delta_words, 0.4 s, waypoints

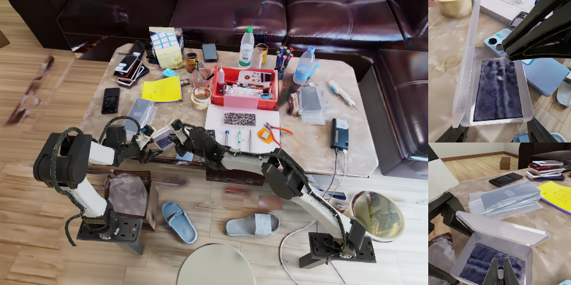R -162 862 570, -80 27 54, 56 1 83, 7. L -226 901 547, 69 54 49, 58 0 -81, 62. Camera 944, 1 85 53, 100 -1 0

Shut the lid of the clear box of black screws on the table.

R right 4 down 5 near 4 tipnear 1 tipright 3 close 7 L right 1 down 1 near 1 tipaway 0 close 7
